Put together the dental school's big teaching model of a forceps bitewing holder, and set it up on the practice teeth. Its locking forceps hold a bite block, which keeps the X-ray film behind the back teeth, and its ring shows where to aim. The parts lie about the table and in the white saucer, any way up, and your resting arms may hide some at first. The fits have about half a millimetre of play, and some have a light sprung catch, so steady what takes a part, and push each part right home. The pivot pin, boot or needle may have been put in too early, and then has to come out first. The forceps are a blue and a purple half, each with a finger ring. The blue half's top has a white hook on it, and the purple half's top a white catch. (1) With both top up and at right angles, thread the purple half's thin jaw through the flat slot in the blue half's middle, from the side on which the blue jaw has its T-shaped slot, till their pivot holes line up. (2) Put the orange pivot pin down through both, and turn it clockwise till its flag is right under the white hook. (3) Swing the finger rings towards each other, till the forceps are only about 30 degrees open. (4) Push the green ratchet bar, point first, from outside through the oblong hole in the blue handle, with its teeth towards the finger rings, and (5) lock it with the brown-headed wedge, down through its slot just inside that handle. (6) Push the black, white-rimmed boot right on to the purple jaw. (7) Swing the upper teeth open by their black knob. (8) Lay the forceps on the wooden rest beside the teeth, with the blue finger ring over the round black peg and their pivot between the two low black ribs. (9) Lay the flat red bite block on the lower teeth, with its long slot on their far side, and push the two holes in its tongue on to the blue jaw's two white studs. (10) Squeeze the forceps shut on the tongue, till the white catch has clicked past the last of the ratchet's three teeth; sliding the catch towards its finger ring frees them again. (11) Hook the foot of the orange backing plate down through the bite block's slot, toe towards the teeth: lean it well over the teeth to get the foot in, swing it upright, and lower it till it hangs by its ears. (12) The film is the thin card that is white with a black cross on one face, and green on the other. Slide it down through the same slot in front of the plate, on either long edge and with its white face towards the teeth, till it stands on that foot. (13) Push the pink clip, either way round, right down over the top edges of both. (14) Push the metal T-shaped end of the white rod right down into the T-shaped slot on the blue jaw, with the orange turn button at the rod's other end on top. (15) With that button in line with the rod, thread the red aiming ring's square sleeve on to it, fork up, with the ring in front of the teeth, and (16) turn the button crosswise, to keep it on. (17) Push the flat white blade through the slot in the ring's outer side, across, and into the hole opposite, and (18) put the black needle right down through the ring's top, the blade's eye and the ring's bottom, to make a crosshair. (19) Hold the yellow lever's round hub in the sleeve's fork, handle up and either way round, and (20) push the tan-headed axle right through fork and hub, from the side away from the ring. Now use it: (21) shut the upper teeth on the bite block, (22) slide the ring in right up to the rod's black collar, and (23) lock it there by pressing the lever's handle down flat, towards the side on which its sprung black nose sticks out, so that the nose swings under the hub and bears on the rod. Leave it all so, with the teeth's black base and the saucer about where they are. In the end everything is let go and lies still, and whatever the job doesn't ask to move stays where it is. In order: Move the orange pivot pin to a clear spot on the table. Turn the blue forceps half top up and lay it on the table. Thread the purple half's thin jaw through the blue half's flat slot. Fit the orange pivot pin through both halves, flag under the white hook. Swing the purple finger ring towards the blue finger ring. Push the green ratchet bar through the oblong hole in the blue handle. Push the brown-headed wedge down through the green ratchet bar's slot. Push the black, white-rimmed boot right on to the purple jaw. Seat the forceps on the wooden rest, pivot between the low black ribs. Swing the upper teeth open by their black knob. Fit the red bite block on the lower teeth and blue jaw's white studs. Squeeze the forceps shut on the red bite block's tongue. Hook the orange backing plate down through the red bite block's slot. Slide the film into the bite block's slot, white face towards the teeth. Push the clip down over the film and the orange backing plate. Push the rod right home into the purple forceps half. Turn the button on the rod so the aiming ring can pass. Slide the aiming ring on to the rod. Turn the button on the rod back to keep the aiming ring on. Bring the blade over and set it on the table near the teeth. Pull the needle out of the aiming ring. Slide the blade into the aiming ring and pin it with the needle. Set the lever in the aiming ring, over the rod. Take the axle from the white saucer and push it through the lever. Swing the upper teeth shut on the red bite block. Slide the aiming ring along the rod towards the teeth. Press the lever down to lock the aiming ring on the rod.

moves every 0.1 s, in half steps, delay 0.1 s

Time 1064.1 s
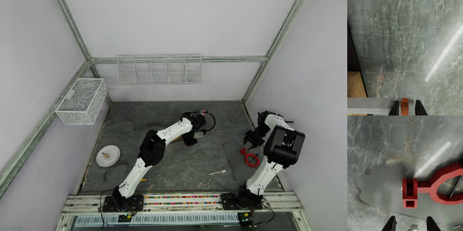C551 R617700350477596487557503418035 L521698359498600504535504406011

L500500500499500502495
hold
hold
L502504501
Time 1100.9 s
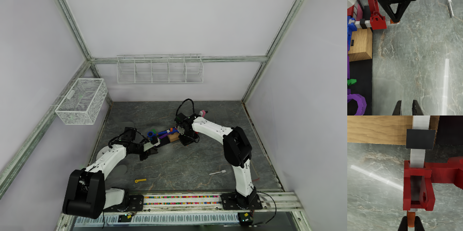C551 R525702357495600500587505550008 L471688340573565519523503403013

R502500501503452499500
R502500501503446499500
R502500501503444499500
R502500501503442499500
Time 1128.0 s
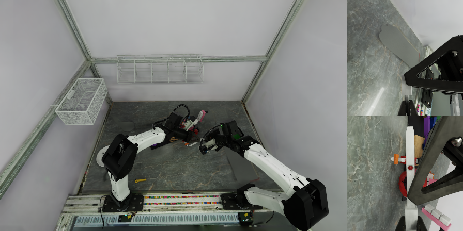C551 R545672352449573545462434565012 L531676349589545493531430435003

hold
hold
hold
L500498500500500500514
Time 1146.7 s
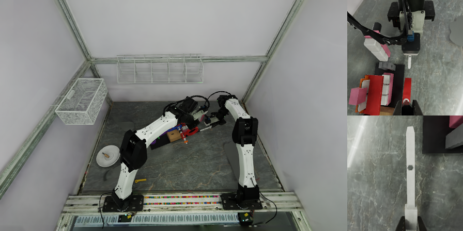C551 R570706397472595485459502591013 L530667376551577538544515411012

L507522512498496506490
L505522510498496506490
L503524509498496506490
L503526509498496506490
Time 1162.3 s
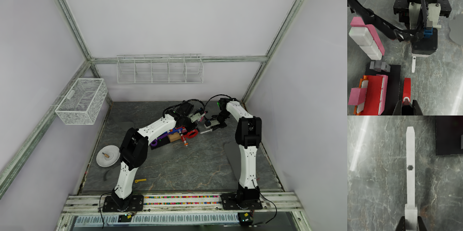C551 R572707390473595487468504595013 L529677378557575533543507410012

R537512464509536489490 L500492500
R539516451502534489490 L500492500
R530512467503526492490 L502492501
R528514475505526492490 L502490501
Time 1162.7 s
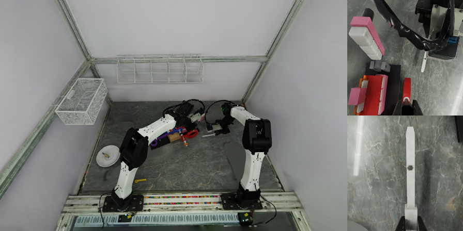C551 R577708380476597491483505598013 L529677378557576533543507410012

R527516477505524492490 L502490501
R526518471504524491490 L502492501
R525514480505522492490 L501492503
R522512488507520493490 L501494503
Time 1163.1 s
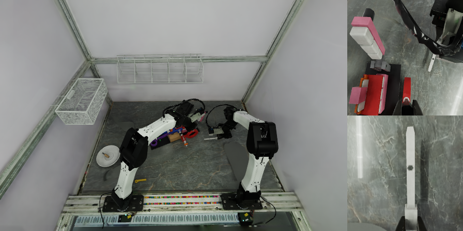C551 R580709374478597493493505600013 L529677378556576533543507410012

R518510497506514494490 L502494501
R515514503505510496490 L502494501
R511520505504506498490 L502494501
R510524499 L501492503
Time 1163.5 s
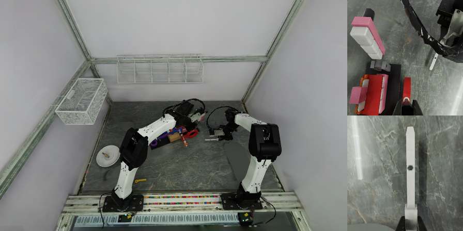C551 R581710373479598496498504600013 L529676378556576533543507410012

R509522501 L502492501
R507522500499504497490 L502492501
R508522498 L502494501
R508522495 L502494501
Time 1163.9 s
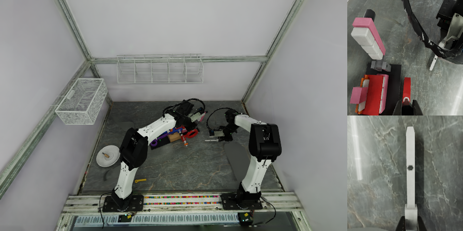C551 R581712373479598497498503600013 L529676378556576533543507410012

R508520495 L502494501
R508516498 L502496501
R509514501
R507514500
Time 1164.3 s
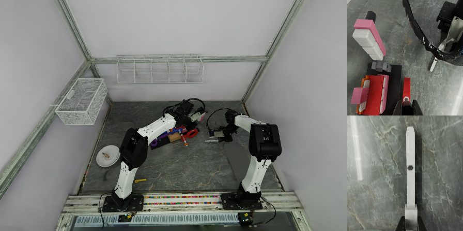C551 R581713372479598496498504600013 L529676378557576533543507410012

R507514500
R507514500
R506512499
R503510499
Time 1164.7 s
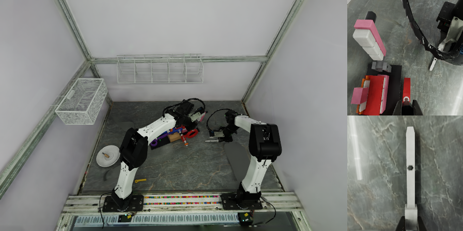C551 R582713372480598497500503600013 L529676378557576533543507410012

R499508497
R499508497
R499506497
R499506497
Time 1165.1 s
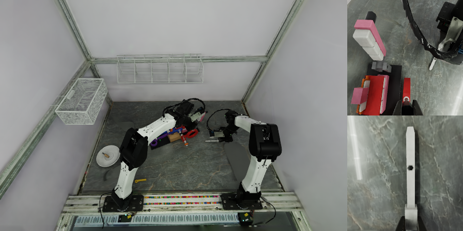C551 R582714372480598497500503600013 L529676378557575533543507410012

hold
hold
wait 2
R498500499500500500524
R498500499500500500524
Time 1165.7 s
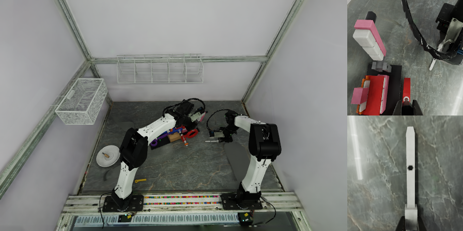C551 R582714372480598496500504600017 L529676378557575533543507410012

R498500499500500500518
hold
hold
hold
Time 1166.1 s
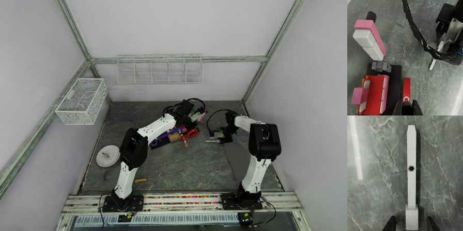C551 R582714372480598496500504600035 L529676378557575533543507410012

R502486501
R504474500
R509456501
R512436503
R511440505493544500500
R508450503486586500500
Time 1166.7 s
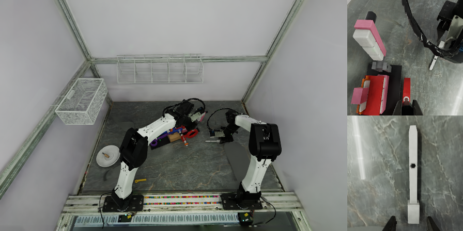C551 R583711372480598495504506600035 L529676378557575533543507410012

R506464499477622499500
R503470502474642500500
R501470506472652499500
R502470508472656499500
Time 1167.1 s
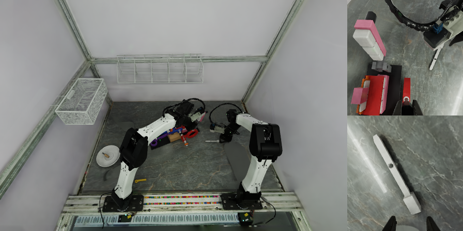C551 R584710370478597493560519578035 L529676378557575533543507410012

R501470510473658497500
R501472510475660498500
R502474511475660498500
R501474513475660498500
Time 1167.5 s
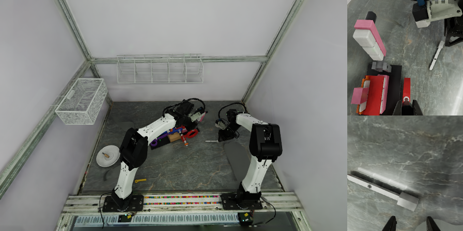C551 R585710368476597496596524511035 L529676378557575533543507410012

R501474513475660498500
R501474513475660498500
R500474514473660497500
R500474514473660497500
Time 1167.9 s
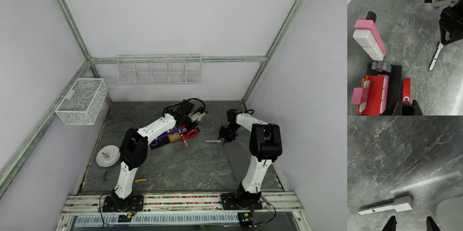C551 R583710366477597498577517438035 L529676378557575533543507410012

R502474515473662497500
R501476513473662497500
R501476513482618498500
R503478514491572499500
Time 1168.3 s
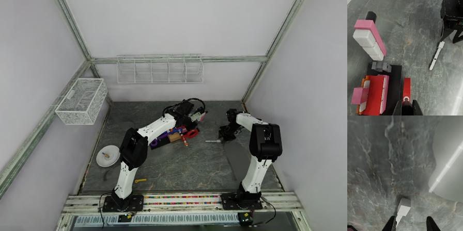C551 R581709366479598500515503401035 L529676378557575533543507410012

R504478512500538500500
R504478512503518499500
R504478512506510499500
R504478512506506499500
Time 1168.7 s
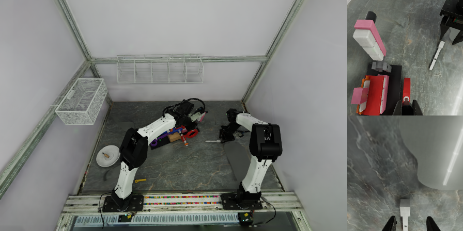C551 R581709367480598500501500400035 L529676378557575533543507410012

R503480509506502499500
R503480509
R502486504
R502492501
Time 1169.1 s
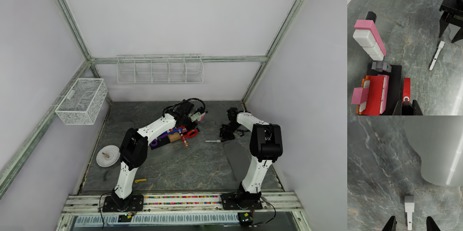C551 R581706368480598503498503400035 L529676378557575533543507410012

hold
hold
hold
hold
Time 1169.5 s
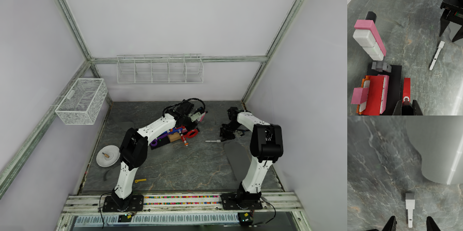C551 R581706368480598503498503400035 L529676378557575533543507410012

R496510502501498503500
R494516506502498504500
R494522506
R496526502
R494530498
R494534498
R494534498
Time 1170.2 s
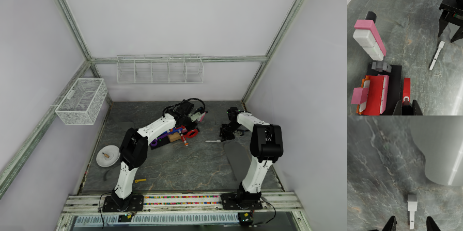C551 R581707369479598505498505400035 L529676378557575533543507410012

R492536497
R491538496
R491540496
R491540496
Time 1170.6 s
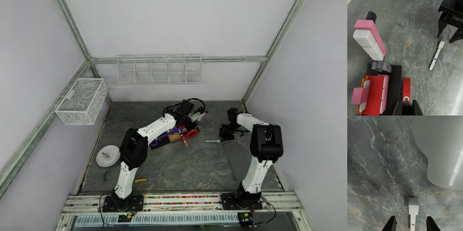C551 R581708369479598506498506400035 L529676378557575533543507410012

R491544492492500502500
R492542490492500502500
R492538490492500502500
R494532491493500503500
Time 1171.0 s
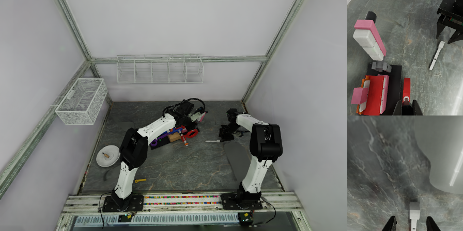C551 R581710369479598506498506400035 L529676378557575533543507410012

R494530491494500501500
R494530491493500500500
R494530491493500500500
R495526492494500501500
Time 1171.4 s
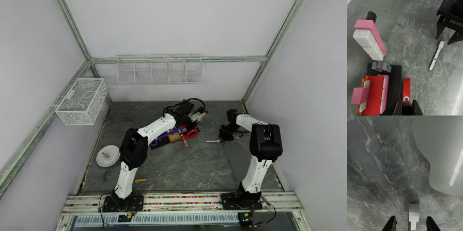C551 R581712369479598505499505400035 L529676378557575533543507410012

R494516494
R496506500
R496500502
hold
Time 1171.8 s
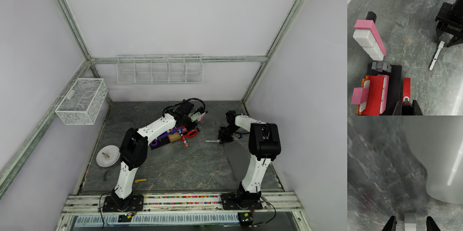C551 R580714368479598503499503400035 L529676378557575533543507410012

hold
hold
R500500500500500500470
R500500500500500500470
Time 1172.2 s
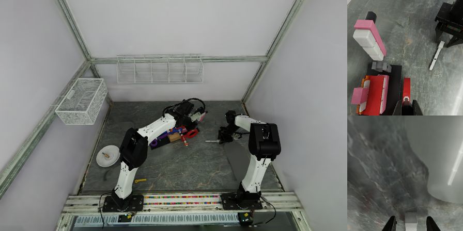C551 R580714368478598503498503400019 L529676378557575533543507410012

R500500500500500500486
R500500500500500500494
R500500500500500500494
R500500500500500500494
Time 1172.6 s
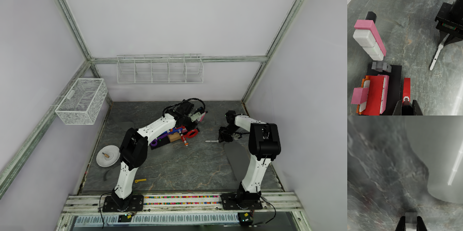C551 R580714368478598503498503400012 L529676378557575533543507410012

R498476492494494501490
R496454483490488501490
R489448514492478502490
R482456543498468503490
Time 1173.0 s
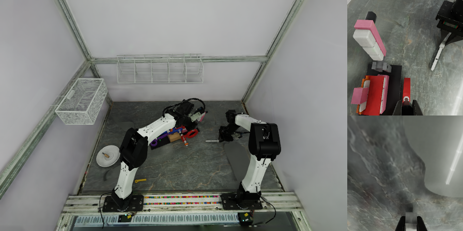C551 R580710369478598501501501400012 L529676378557575533543507410012

R480472549498468503490
R479484548496464502490
R480484546493462503490
R480484542496466502490
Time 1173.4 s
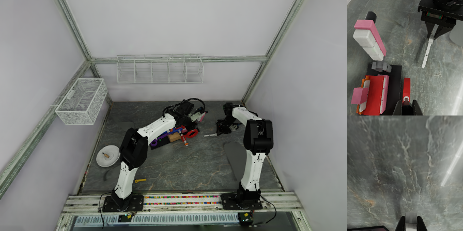C551 R577707381477597499517503401012 L529676378557575533543507410012

R481484533496470502490
R483486520494474501490
R483486522496478502490
R485488516496480502490
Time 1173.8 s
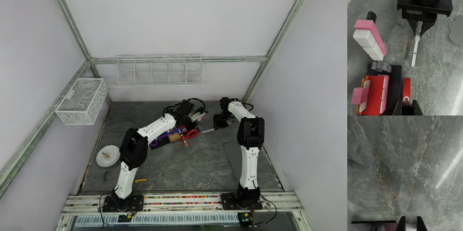C551 R574706389476597498528505404012 L529676378557575533543507410012

R489490510496484502490
R492492502496488502490
R491492496497492501490
R485492493497494501490
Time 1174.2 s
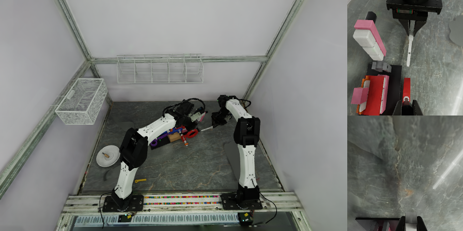C551 R572705392476597496534505406012 L529676378557575533543507410012

R482492495
R485494497
R487494494
R489496491
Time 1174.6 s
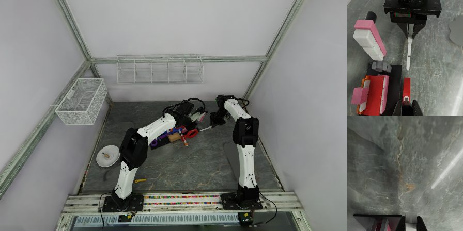C551 R570705392476597496536505407012 L529676378557575533543507410012

R494496491
R495496492
R499492497
R501490498
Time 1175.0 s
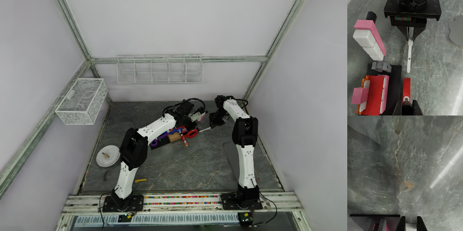C551 R569706391476597494536504407012 L529675378557575533543507410012

R501490498
R501490498
R501492498
R501492498
R501492498
R501492498
R501492498
R500492500
R499490502
R499490502
R497486501502496501490
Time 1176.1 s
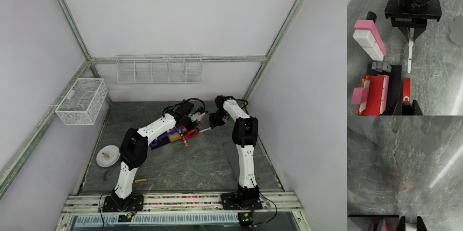C551 R569706391476597494536504407012 L529675378557575533543507410012

R493484500
R489484502502494501490
R485482509504494500490
R485486509504494500490
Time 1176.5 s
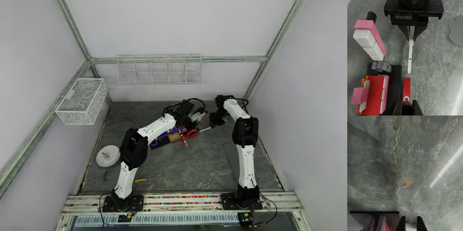C551 R568703391475597495536504407012 L529675378557575533543507410012

R490494505503494499490
R494502501
R496502502
R498502503
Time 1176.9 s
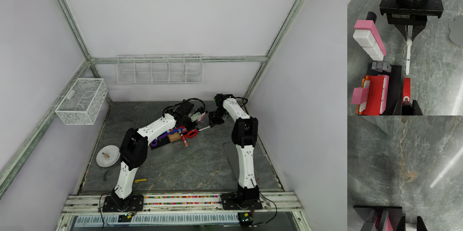C551 R567702391475597495537505407012 L529675378557575533543507410012

R498504503
R498504503
R497508501
R500508500
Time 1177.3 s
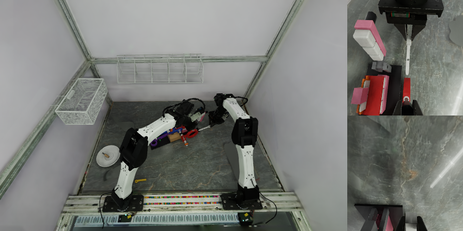C551 R567701392475597496538506408012 L529675378557575533543507410012

R500510500
R503510499
R503510499
R500510500
R500514500
R500520500
R501524498496502500490
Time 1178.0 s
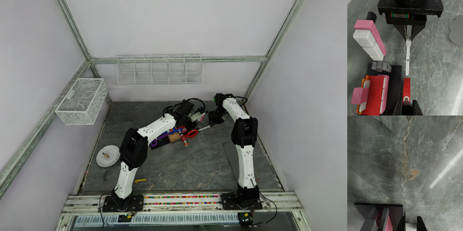C551 R566702391475597496539506408012 L529675378557575533543507410012

R501528498
R502526497
R502522497
R501516498
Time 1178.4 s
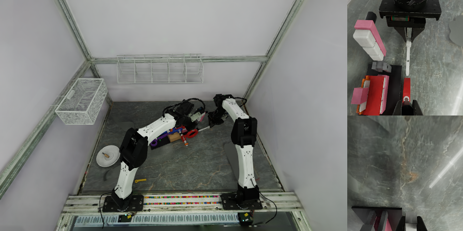C551 R566703391475597495539505408012 L529675378557575533543507410012

R501512498
R501512498
R501512498
R501510498
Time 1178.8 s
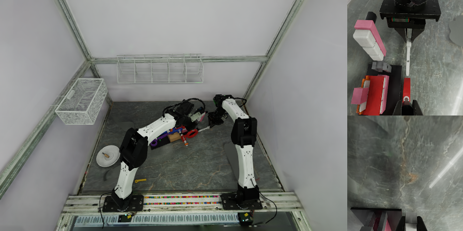C551 R566704391475597495539505408012 L529675378557575533543507410012

R500508500
R502506501
hold
hold
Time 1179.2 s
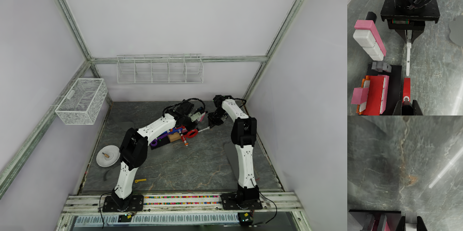C551 R566705391475597494539505408012 L529675378557575533543507410012

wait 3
R498496499497500501490
R499494497
R498490499
R498486499
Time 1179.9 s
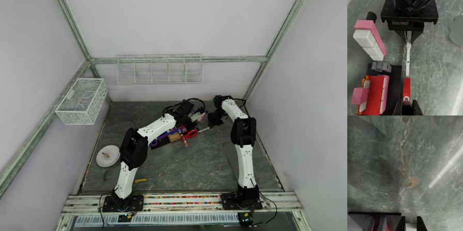C551 R566706391476597493539504408012 L529675378557575533543507410012

R500486500
R501488498
R500492496
R499492497
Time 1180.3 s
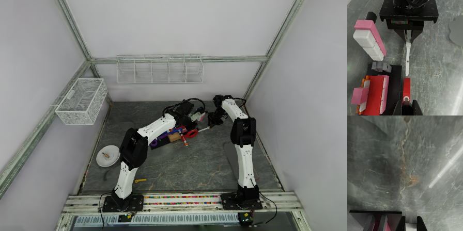C551 R566705391476597494539504408012 L529675378557575533543507410012

R501492498
R501494498
R501496498
hold
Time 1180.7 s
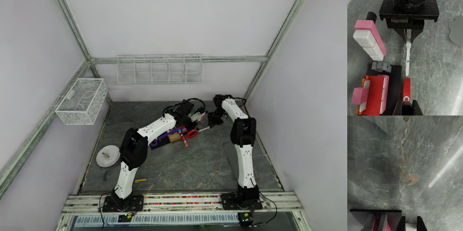C551 R566704391476597493539503408012 L529675378557575533543507410012

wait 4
R494500501
R493500500503500499490
R491500499
R488500497
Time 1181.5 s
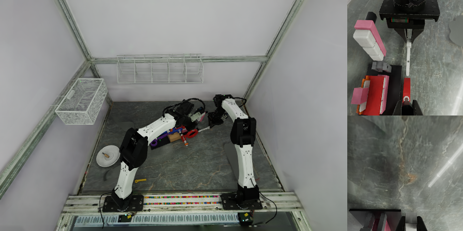C551 R566704391476597493539503408012 L529675378557575533543507410012

R486498496
R485496497
R487492499
R488488497
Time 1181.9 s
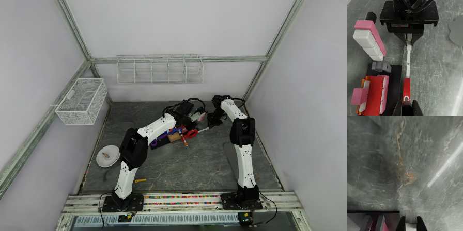C551 R565705390476597492539502408012 L529675378557575533543507410012

R488488497
R487484499
R487480501506500502490
R487478501505500503490
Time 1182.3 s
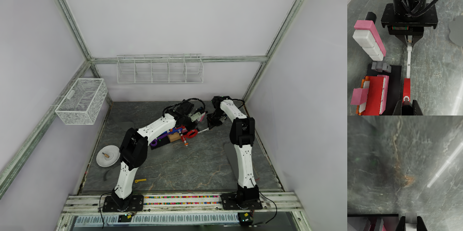C551 R565707390477597491538501408012 L529675378557575533543507410012

R487478501505500503490
R487478501505498503490
R487478501505498503490
R487478501505500503490
R488480500505500503490
R489486498
